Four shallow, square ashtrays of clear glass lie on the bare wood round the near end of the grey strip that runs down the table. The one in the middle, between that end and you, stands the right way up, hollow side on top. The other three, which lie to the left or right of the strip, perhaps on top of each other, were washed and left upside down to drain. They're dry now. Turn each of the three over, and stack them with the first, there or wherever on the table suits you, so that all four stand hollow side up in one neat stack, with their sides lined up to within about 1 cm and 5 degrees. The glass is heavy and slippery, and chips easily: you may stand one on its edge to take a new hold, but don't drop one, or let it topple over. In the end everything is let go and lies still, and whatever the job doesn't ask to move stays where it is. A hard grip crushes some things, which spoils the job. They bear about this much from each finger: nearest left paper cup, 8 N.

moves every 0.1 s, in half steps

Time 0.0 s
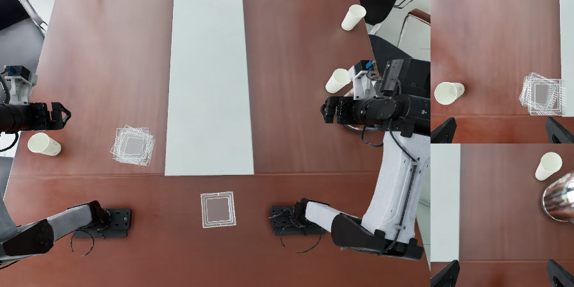C572 R590644322498588548600502499095 L392646320500589546600499501094

L502508500498510502461
L506516499494518503461
L510530501491536505480
L516540502487548508500
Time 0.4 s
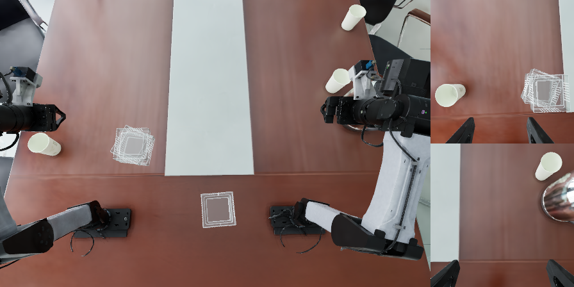C572 R590644322498588548600502499095 L393649320502590543600501493056

L522552501485564508500
L524558499483574506500
L528562498484584504500
L530562496486586502500
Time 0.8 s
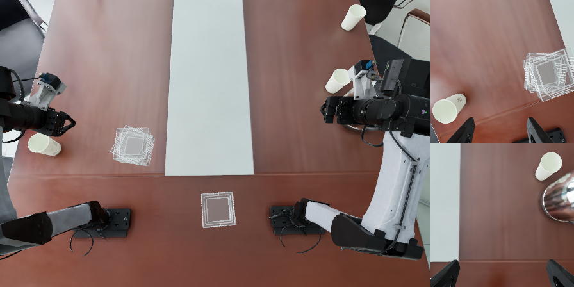C572 R590644322498588548600502499095 L395657321509594533594503465056

L529564494490588499500
L529560494494590497500
L530560496497590492500
L530560498499590490500
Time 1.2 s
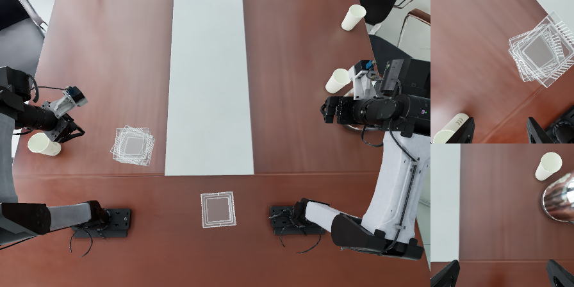C572 R590644322498588548600502499095 L398669319521596518567498426056

L530560500502590486500
L531560502504588481500
L531560502507588477500
L532560500509586475500
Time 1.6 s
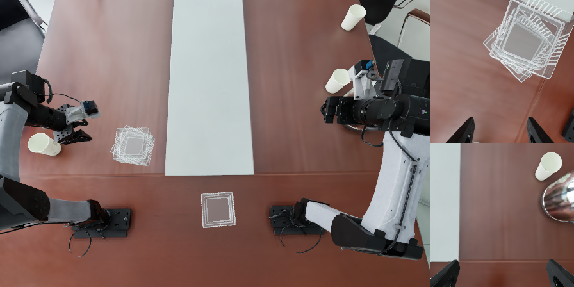C572 R590644322498588548600502499095 L401680320532595505531494405056

L530554498511580472500
L530548498513574472500
L528538498511560474500
L526530497509550477500
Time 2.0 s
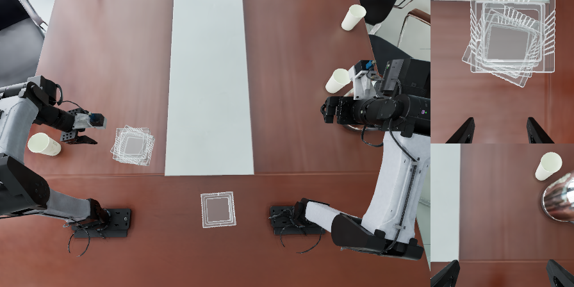C572 R590644322498588548600502499095 L404688320540592496500495400056

L522514495508532481500
L517504494504520483500
L517496494500510486500
L515496492498504488500
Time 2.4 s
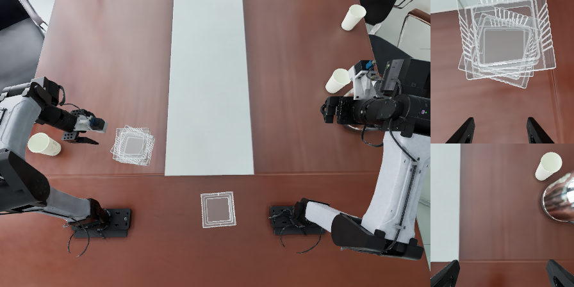C572 R590644322498588548600502499095 L405690320543590494487500401056

L513496492496502488500
L513496492497500490500
L511498493495500491500
L509498491495500493500
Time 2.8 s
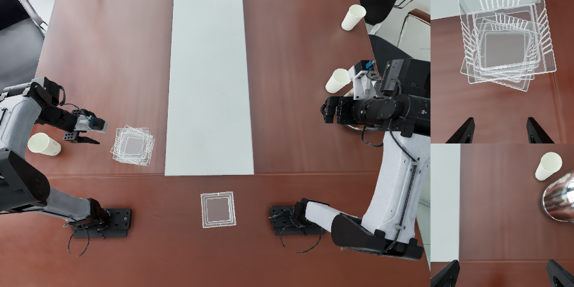C572 R590644322498588548600502499095 L406690321545589495486501401056

L505498491495500495500
L503498492
L501498494
hold
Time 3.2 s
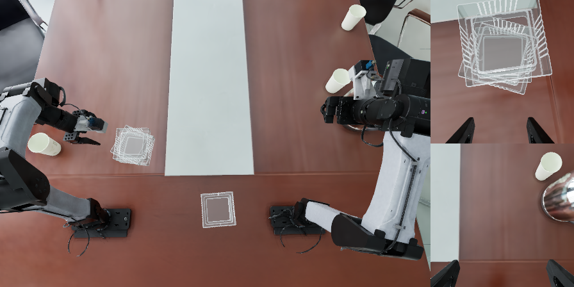C572 R590644322498588548600502499095 L406690320547588493486500401056

hold
hold
hold
L498514500
L498530500
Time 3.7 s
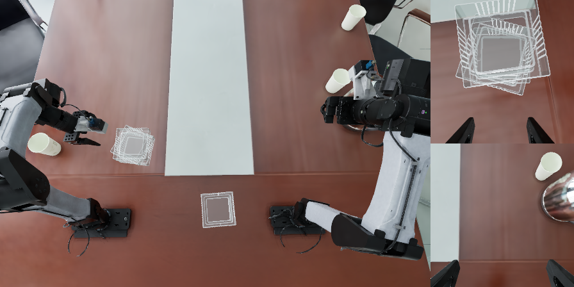C572 R590644322498588548600502499095 L407690318548587491486498401056

L498554502
L497570508
L496556515506500503500
L495554521509500505500
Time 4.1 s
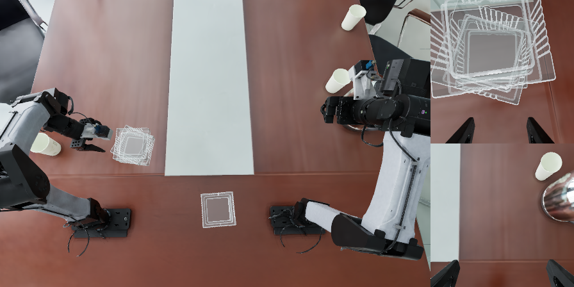C572 R590644322498588548600502499095 L407698316548587488486495401056

L493550525511500505500
L494552519509500505500
L494542519506500503500
L496534519508500503500
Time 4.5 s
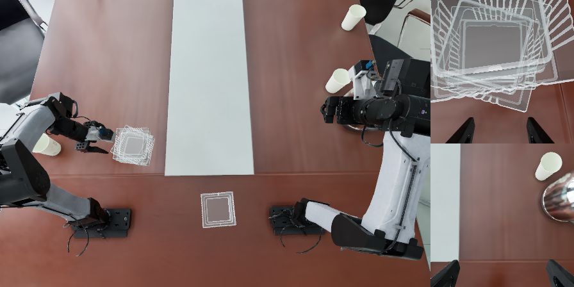C572 R590644322498588548600502499095 L407705316548587489486496401056

L498530518508500503500
L500528514506500503500
L502526516504500503500
L502526516504500503500
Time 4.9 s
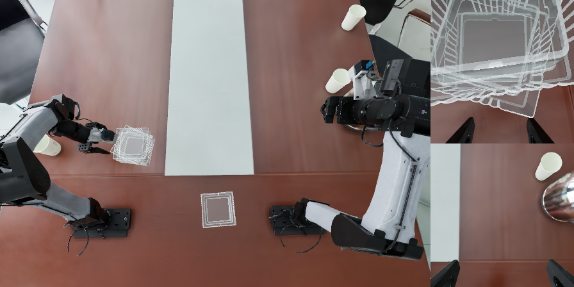C572 R590644322498588548600502499095 L407709317548587491486497401056

L502520514
L506518511
L509516511
L509514511
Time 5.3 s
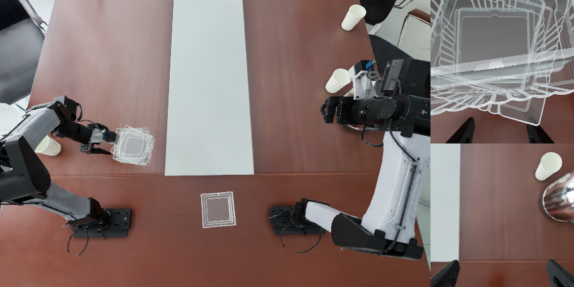C572 R590644322498588548600502499095 L407711317548587491486498401056

L507510511
L504506514
L504506512
L503506510
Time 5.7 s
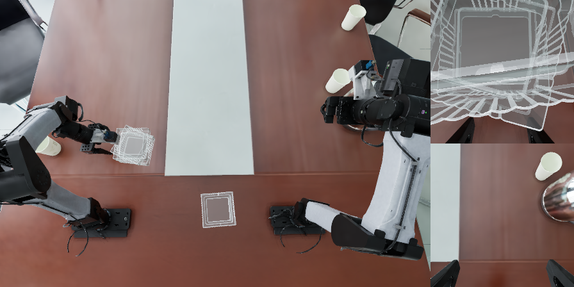C572 R590644322498588548600502499095 L408711317547588491486498401056

L503504510
L501504508
L501504506
L499502504
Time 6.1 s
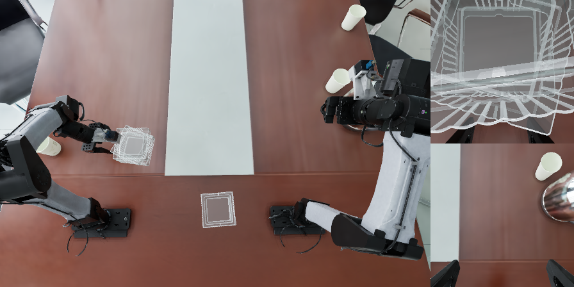C572 R590644322498588548600502499095 L408712318547588492486499401056

hold
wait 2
L506498499
L512500498
L510500499
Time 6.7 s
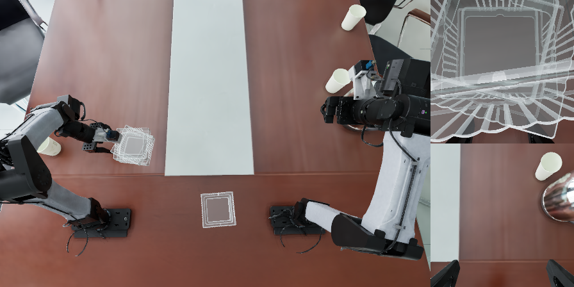C572 R590644322498588548600502499095 L409712318546588492486499401056

L514498496
L517496494
L519496491500498498500
L521492491
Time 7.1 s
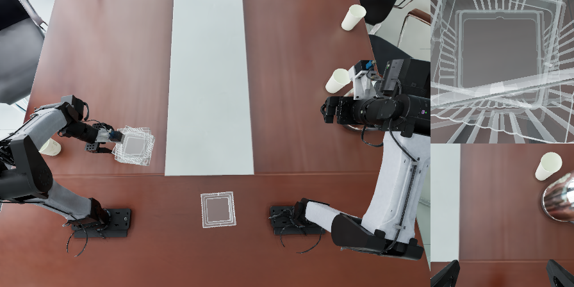C572 R590644322498588548600502499095 L411713318546588491486498401056

L521490493
L522486495501498496500
L524484497501500494500
L524484497501502494500
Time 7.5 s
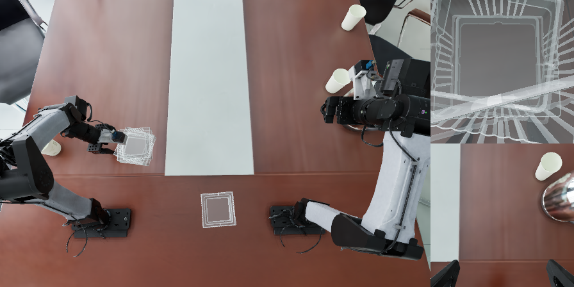C572 R590644322498588548600502499095 L413714317546588491486497401056

L524484497503502494500
L526482497503502492500
L528482496501502492500
L529482494501504490500
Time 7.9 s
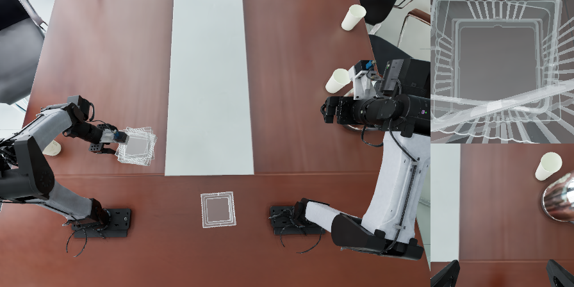C572 R590644322498588548600502499095 L415714317546588490484497401056

L533482494501504490500
L533480494500504488500
L533480494500504488500
L533480494500504488500
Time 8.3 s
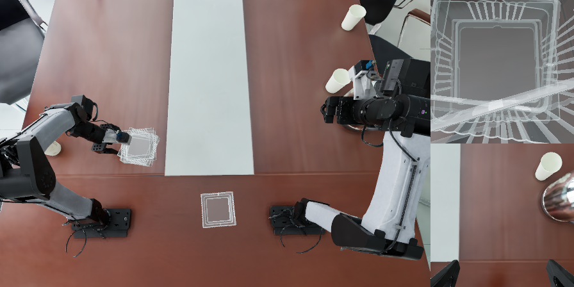C572 R590644322498588548600502499095 L417714317546588488482497402056

L535480493500504488500
L533480494500504488500
L535480493500504488500
L535480493501506490500
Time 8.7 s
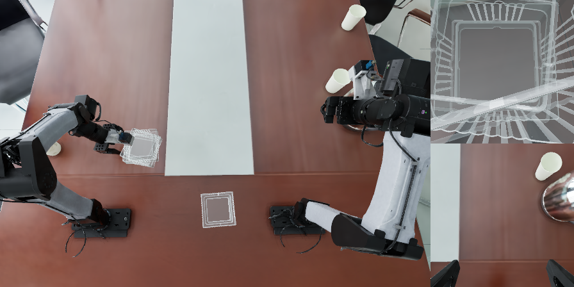C572 R590644322498588548600502499095 L420713317546588487480496402056

L535482493501506490500
L535482493501504490500
L533482494501502490500
L532482496503500490500
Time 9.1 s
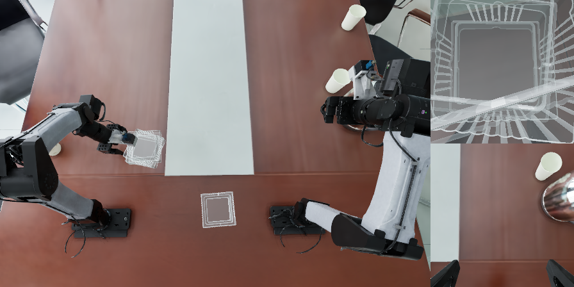C572 R590644322498588548600502499095 L422713316546587485477496403056

L531482494503500490500
L533482494503500490500
L533482494503502490500
L533482494503502490500
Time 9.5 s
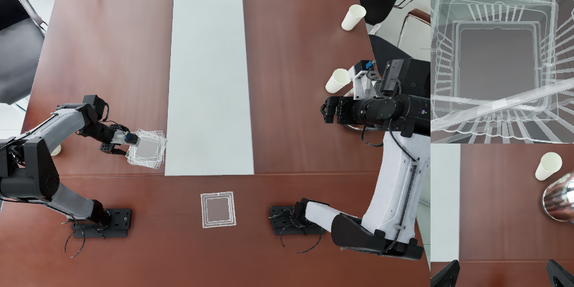C572 R590644322498588548600502499095 L425713316546587485477496403056

L533482492503500490500
L537482491503502490500
L541482493503502490500
L547482492502504488500
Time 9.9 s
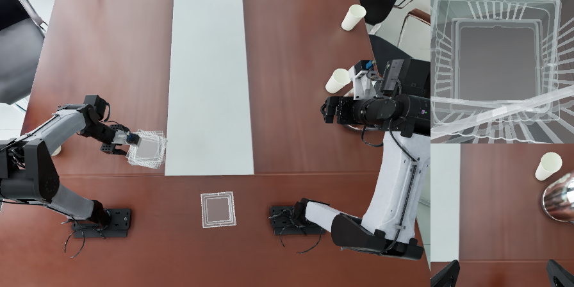C572 R590644322498588548600502499095 L425713316544589486478495402056

L549482490502504486500
L553480489502504484500
L557480487504504481500
L549480488502502482500
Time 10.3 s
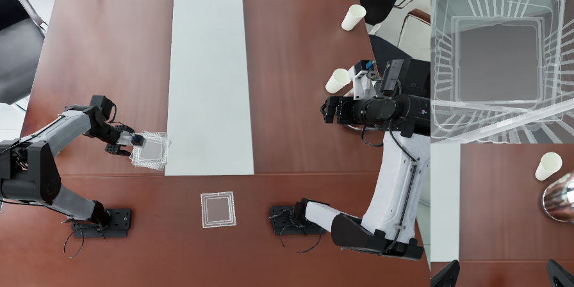C572 R590644322498588548600502499095 L429714315544589485476496403056

L531478492502500484500
L520478497502498488500
L518480500502500488500
L518480500502500488500
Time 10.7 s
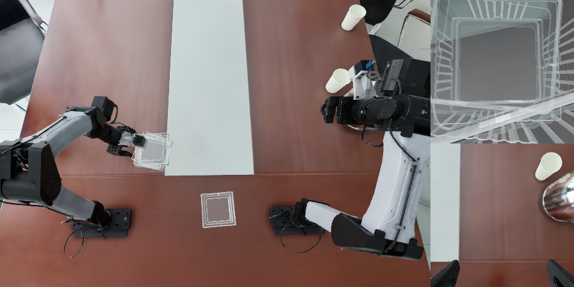C572 R590644322498588548600502499095 L430714314545588485476496403056

L518480500504500487500
L516480500503500490500
L514484498503500492500
L508492497
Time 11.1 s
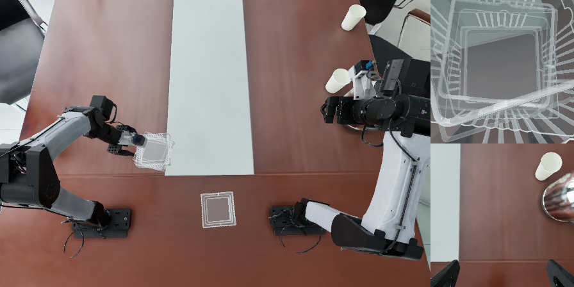C572 R590644322498588548600502499095 L432711315549586487477499403056

L503498496
L499502496
L496504497
L494506497
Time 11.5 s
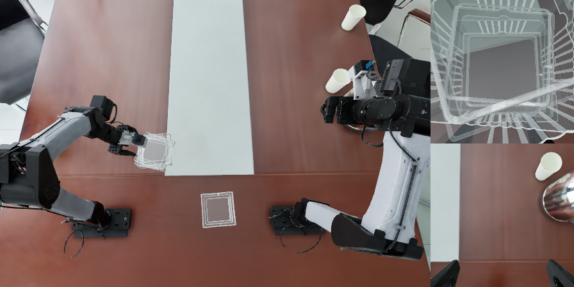C572 R590644322498588548600502499095 L433710314551585487476499403056

L496506497
L496506497
L496504497
L496504497
L496504499
L496504499
L496504499
L496504499
L496504499
L496504499
L496504499
L496504499
L496504499
R484508498499496504460 L505502495498496502500
R466516498499494508460 L513502492498494502500
R435530496496488517460 L533500488498486502500
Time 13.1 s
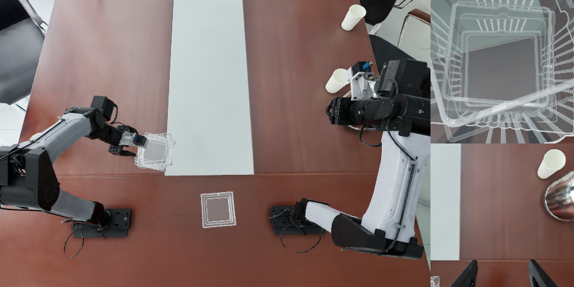C572 R589646322497588547600503500056 L434711314550586488477499403056

R411536495497486523460 L548500484498482498500
R388540494498482529460 L560500482498476496500
R374544494496482535478 L565500486497472494500
R366546495495482537495 L565500492497470494500
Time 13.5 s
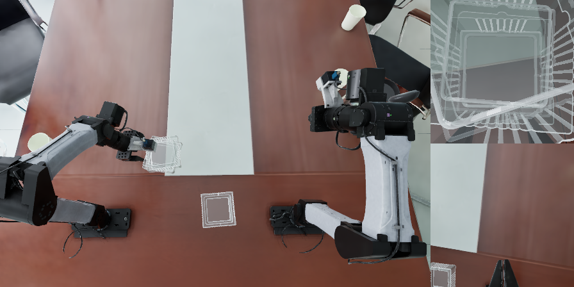C572 R573654320483590540598514511003 L441710310548587491484499401056

R365548497493484539500 L568502497499470494500
R365546499489484538500 L567502503499472494500
R365544499487484538500 L564502508499476494500
R363544502485484536500 L552504511499480494500
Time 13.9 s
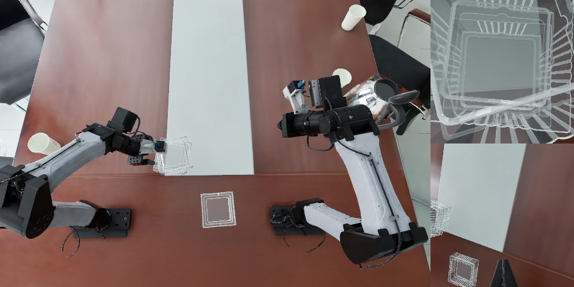C572 R550664318463588529592532522002 L451710307549587496495498400056

R361552502480484535500 L540506513501484494500
R359554500476484533500 L510504515501486496500
R359552500474484534500 L484500514501490496500
R359550498474484532500 L463468513501494496500
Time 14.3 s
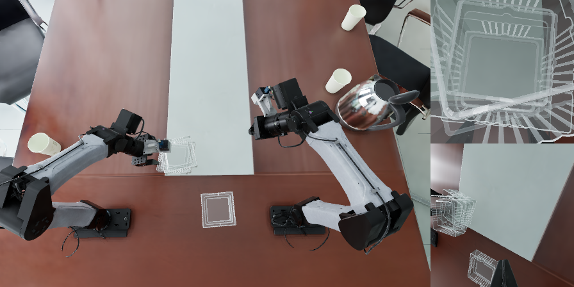C572 R529675317449585512585547526002 L452710307550587497500497400056

R360550496472482530500 L447436511
R360552494469482526500 L453392512505500495500
R360550492467480524500 L472354520511504493500
R366538495471482524500 L494382515507496491500
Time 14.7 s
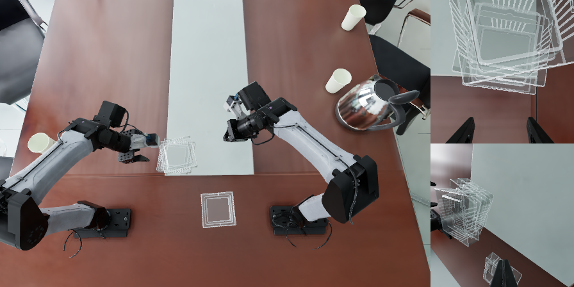C572 R510687315442581491578558524002 L445696308549587499503497400056

R373522498475484523500 L502430504499486490500
R397510499478486521500 L509472493486468488500
R417506497482488518500 L516482500482454484500
R447498497488492514500 L525478507479438478500
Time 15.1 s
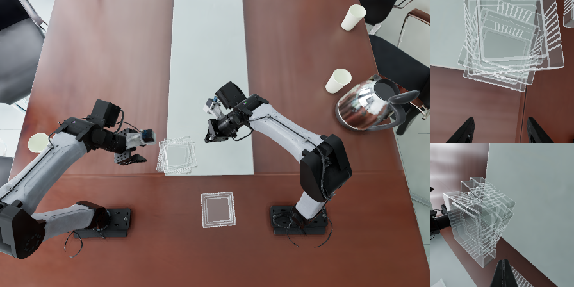C572 R495692315438575479572566523002 L444693305549587498518488402056

R469492494491496509500 L532472514479428475500
R481488496495498507500 L539470519478422471500
R485488496497498506500 L541468523476420467500
R485490496497498506500 L542468525473418465500
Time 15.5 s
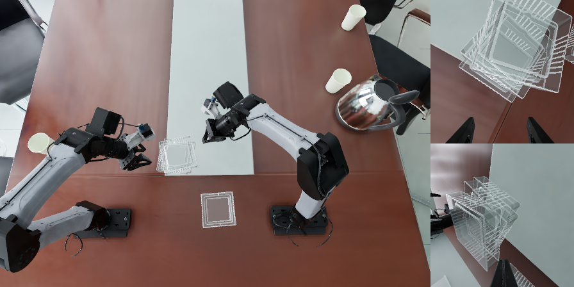C572 R494692315437574478571567522002 L447693302553585504551472419056

R487490496497498504500 L542464527473418463500
R488492498 L542462527473420459500
R492494499 L542460529470422457500
L542460529468424456500
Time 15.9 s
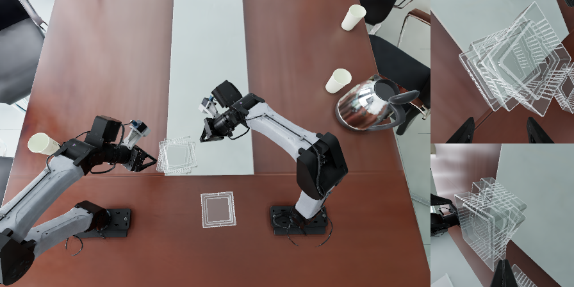C572 R492690315435572477569569522002 L450693301558580510573453451056

R501504496 L544460529468426454500
R504504498 L544458529466428452500
R504504498 L544454529466430452500
R502504498 L542452531468436452500
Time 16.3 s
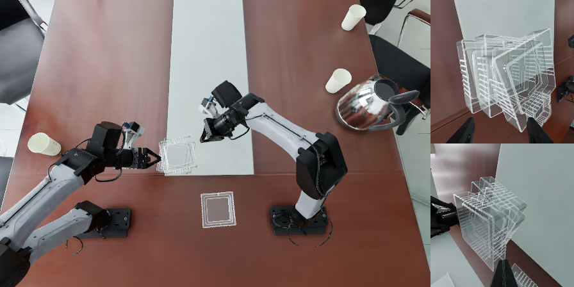C572 R492691315435572476569569521002 L454693300564575515576436492056

L540452529472442453500
L534454528479452458500
L532454528485462464500
L526454531496476470500
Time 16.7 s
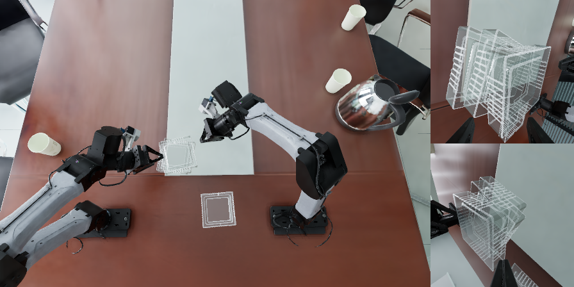C572 R492691315435572476569569521002 L456693300569570519567429521056

L522456531505486477500
L520458530512494482500
L518460528514498484500
L517460526516500486500
